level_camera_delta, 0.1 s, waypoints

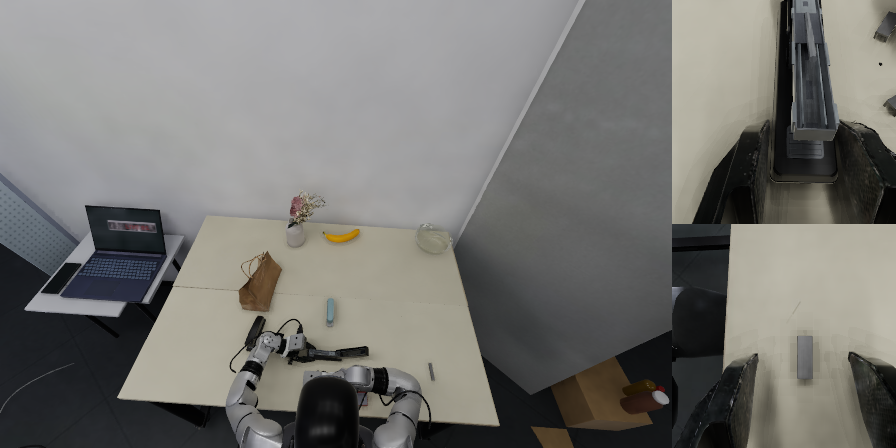R -45 1024 227, -58 82 1, 2 1 100, 45. L -57 1044 347, 86 50 -4, -5 0 -100, 32. Camera 1057, 2 74 68, 100 -2 0

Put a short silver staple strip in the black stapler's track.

R500501503500502501499 L498503497499501501468
